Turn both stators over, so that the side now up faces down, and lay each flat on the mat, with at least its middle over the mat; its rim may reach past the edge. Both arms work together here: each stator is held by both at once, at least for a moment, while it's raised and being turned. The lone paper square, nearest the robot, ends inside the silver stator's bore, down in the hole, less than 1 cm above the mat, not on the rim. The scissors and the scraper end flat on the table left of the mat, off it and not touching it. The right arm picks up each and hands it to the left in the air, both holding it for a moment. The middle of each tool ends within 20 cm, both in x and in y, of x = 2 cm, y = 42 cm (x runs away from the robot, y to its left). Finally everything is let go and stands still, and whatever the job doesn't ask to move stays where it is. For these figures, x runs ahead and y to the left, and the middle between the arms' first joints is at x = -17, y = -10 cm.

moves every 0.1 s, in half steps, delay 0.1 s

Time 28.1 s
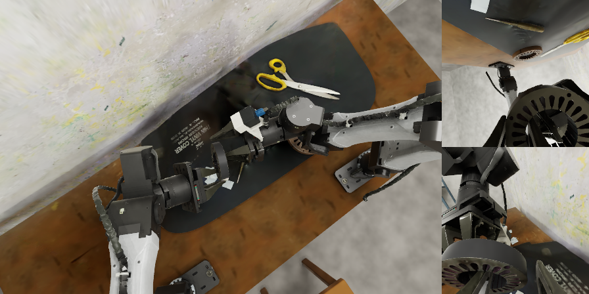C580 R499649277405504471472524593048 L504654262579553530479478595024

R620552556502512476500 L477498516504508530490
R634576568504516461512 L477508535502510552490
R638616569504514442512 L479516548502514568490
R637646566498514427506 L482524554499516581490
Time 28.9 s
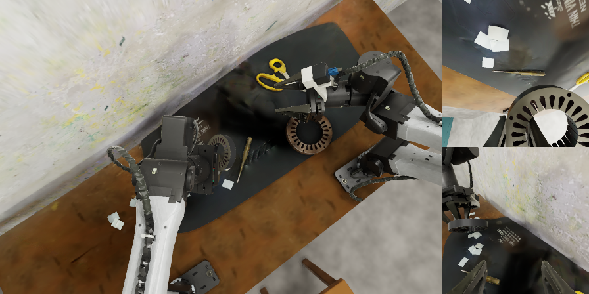C580 R537651311404526504506506600060 L501665270533593514507483598024

R657638536480508431500 L454532563496504599490
R658634527478506434500 L452528562497504600490
R655628516477504440500 L450526559497504600490
R627622493475498451500 L447530548500502588490
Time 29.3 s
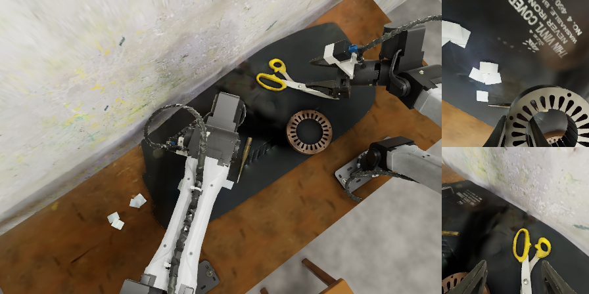C580 R562661330418552523524496597060 L501674279491599508519494598024

R603616481477496459500 L446532541501500577490
R562616462474492473500 L450534526503498555490
R533614452472492484500 L455532522506498541490
R513598445473492491500 L463516520510498527490
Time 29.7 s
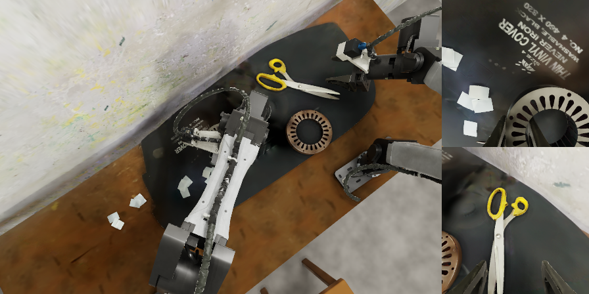C580 R575672336428564526526490596060 L498683281467594505521503598024

R504586438471494497500 L468506519510500522490
R501568438470496499500 L472500516508500518490
R501556438469496501500 L473496514506500517490
R499552437467498502500 L473494510503500518490
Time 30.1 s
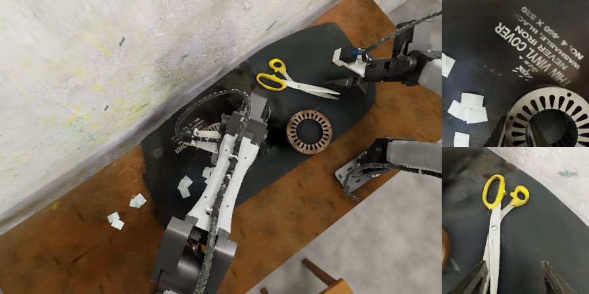C580 R576677336429565527524486596060 L498685283466594507521500598024

R500552433464498502500 L473494507503500518490
R498552432464498502500 L473494507502500517490
R499552430462498501500 L473494507502500517490
R498546436464498502500 L475494507502500517490
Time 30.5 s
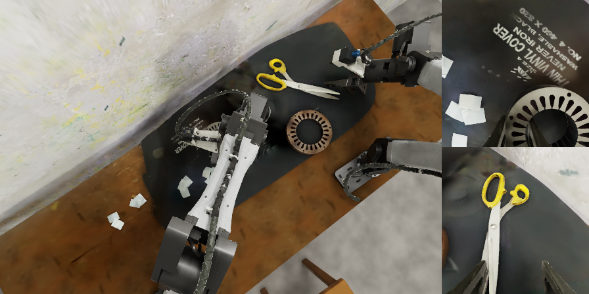C580 R576680334429566524523489597060 L497685283464593508521500598024

R498526452474500501500 L479492504502500513490
R498514467483500502500 L485488505501500510490
R498506476487500502500 L491488504501500505490
R498500487493500500500 L495490504
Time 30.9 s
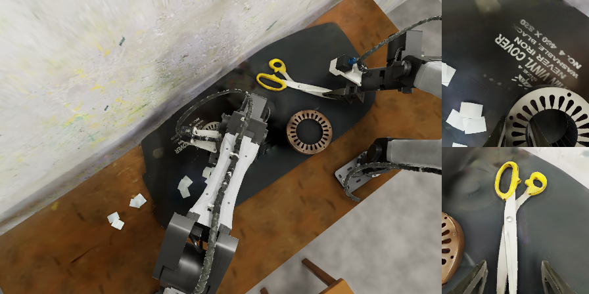C580 R576683330428567518523498597060 L495685283459591508521501598024

R499498495 L498494503
L501496503
R499496502
R498496503
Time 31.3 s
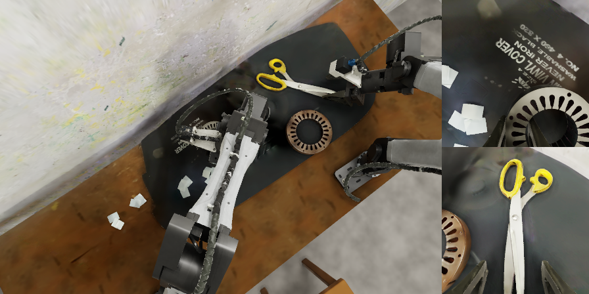C580 R576684328428568516523501597060 L494684283458591508521501598024

R498496503
R498496503
R500496504
R501498503
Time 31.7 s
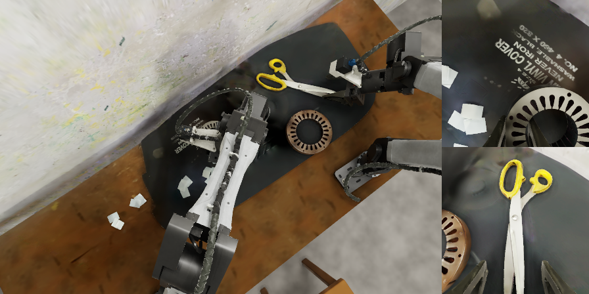C580 R576683328428568516523501597060 L494684284458591508521501598024

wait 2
R496514502 L499516502
R493528500502498501500 L495532504
R494536499 L495542504
R495540497 L496550500
R496534500 L499548495
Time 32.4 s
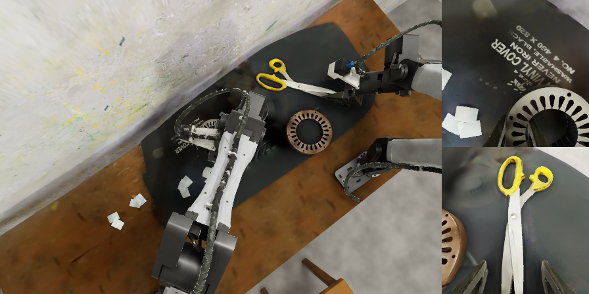C580 R576686328428568517523500597060 L494685285459591509520499598024

R496528500 L500542493
R496522500 L500532496
R497518498 L500526496
R495516497 L501524494
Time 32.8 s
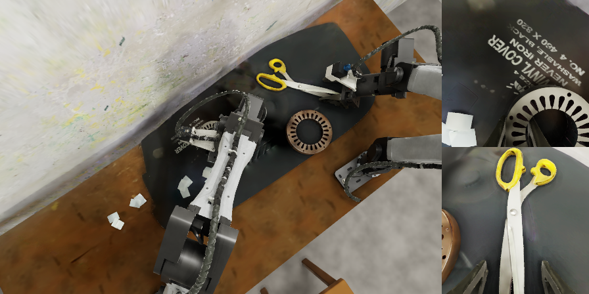C580 R576689329428568517523499597060 L494689285459591509520499598024

R496514495 L500524493
R495514493 L499524490
R496514491495498501500 L499524490
R496514491495498501500 L497520489496502500516
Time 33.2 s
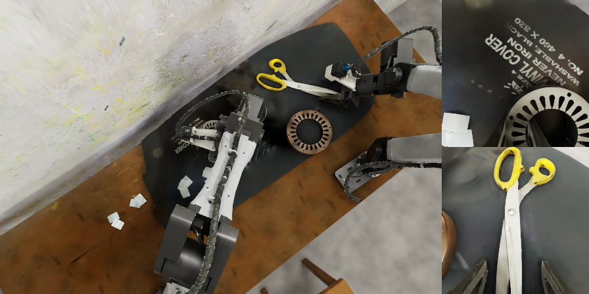C580 R576690329428567518523498597060 L494690285459591510520499598024

R496514491495498501500 L499516490496502500516
R496512491495498501460 L501488494498502499514
R496510491496498500460 L501466494
R499504495497500501460 L500428488496500495500
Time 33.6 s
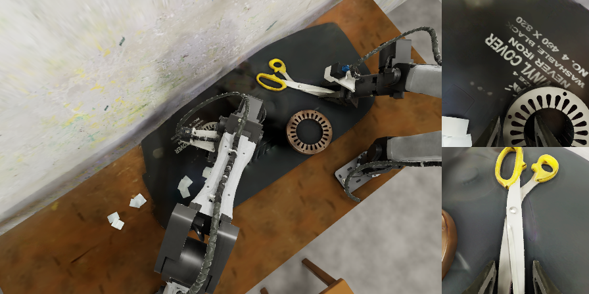C580 R575691329428567517522500597027 L493690285458590509520499598039

R500502496498500499474 L500392484496498491500
R500482496498500499474 L490374457496492475516
R500460496498500499474 L481376424495484458516
R490430485 L471396386487476435509
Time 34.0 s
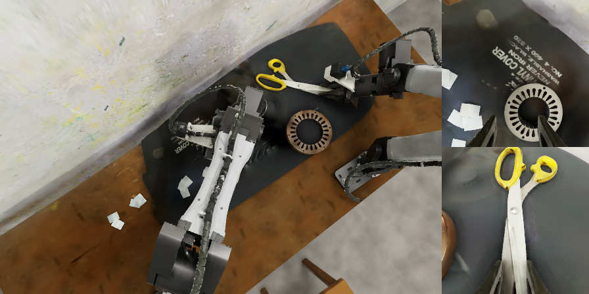C580 R575690328428567516522501597027 L491673284464593512516493598054

R478404482500496500490 L472416361482472420500
R446410457502494501490 L484444356479474414500
R422430431498492503490 L502458365481478413500
R404458407494494503490 L527492398485488426500
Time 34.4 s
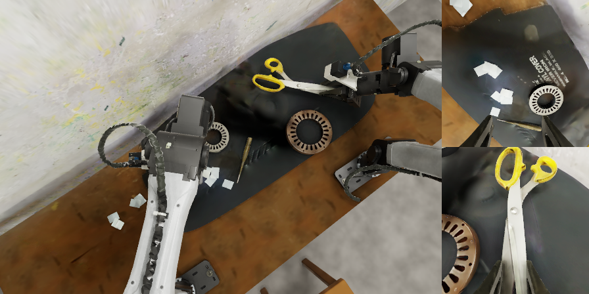C580 R570680324428568515517496599027 L481660269491599508496492600054

R402478402489498503490 L540520426488496442500
R406484415490504501490 L549534459491504460500
R407478437496510502490 L546536480496506470500
R400470449503512506490 L536518498501506478500
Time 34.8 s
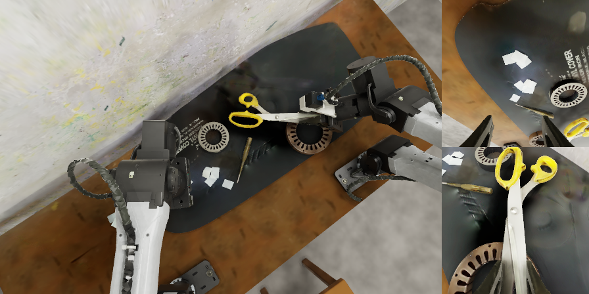C580 R554679302429571499502502600027 L481662257512599501488500599054

R391466453506514510490 L530508501503504483500
R380460449508514514490 L525500501504504486500
R367456446507514516490 L524500498501504487500
R350442443509514521490 L524500495501504487500
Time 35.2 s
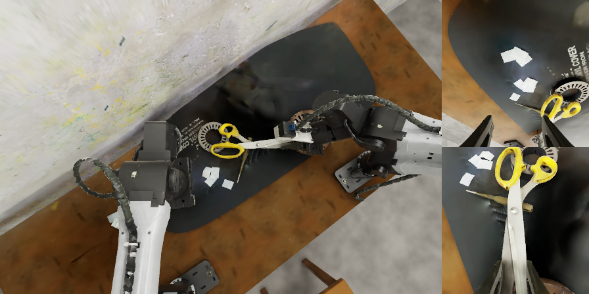C580 R541681285435575492493504600027 L482664258515599502489500599054

R341432440507514525490 L524500495501504487500
R337430431506512526490 L520500493500504488500
R335430422505508528490 L515500495500502493500
R342426429503508532490 L508498498
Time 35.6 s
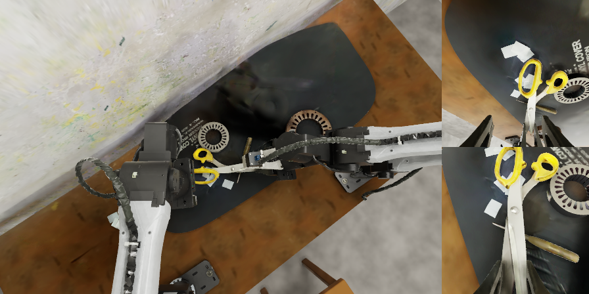C580 R523682269438578491488502599027 L484664257519598502489500599054

R350422436500508532490 L504498498
R389424468500510532490
R421430493499512530490
R447436511500512528490
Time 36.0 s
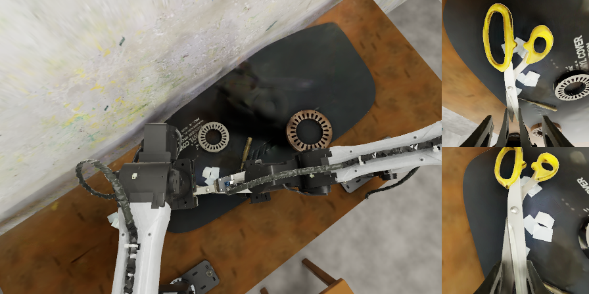C580 R508680257436576490485501599027 L485664257520598502490500599054

R454440512499510525490
R455440511499508525490
R455440511499508525490
R457444507499508525490
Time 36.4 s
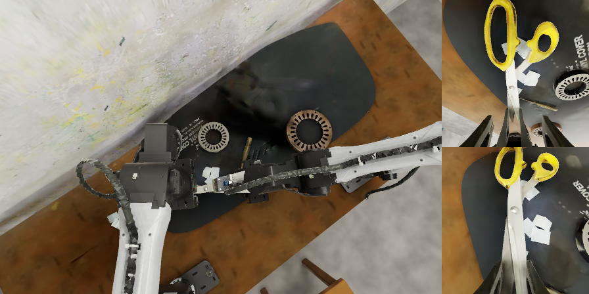C580 R506679258435575491487500599027 L485664257520598502490500599054

R465452505500506521490
R478468501499504513490
R492482502499502506490
R499490502
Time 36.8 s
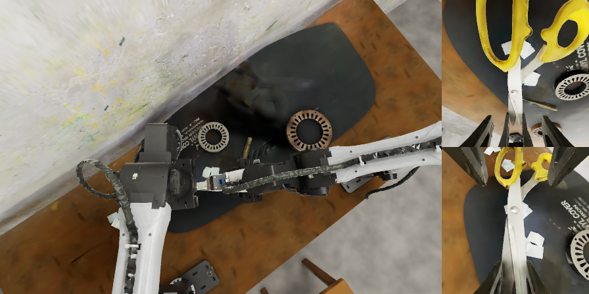C580 R502674258429570493490499599027 L485664257520598502490500599054

R502494501
R503496499
hold
hold
